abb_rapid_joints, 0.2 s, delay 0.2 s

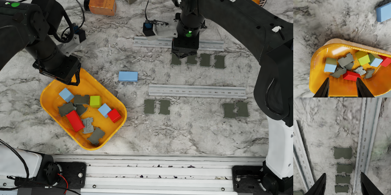R joints 31 123 107 -69 -5 -55, 366 -65 79, 2 11 -99, 100 -7 1, 54. L joints -9 93 71 -73 6 15, 255 245 102, -10 -8 -99, -40 -91 12, 43. Camera 7 -6 712, 30 6 -95, 2 -100 -5
T_ROB_R: MoveAbsJ [30.9,123.2,107.0,-69.0,-5.3,-54.7], vmax, fine, tool0;
T_ROB_R: g_MoveTo 54.0;
T_ROB_L: MoveAbsJ [-9.0,92.9,71.0,-73.2,5.8,15.0], vmax, fine, tool0;
T_ROB_L: g_MoveTo 43.3;

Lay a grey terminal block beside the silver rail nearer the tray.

T_ROB_R: g_MoveTo 53.9;
T_ROB_L: MoveAbsJ [-8.8,92.9,72.2,-76.8,7.8,76.6], vmax, fine, tool0;
T_ROB_L: g_MoveTo 44.2;
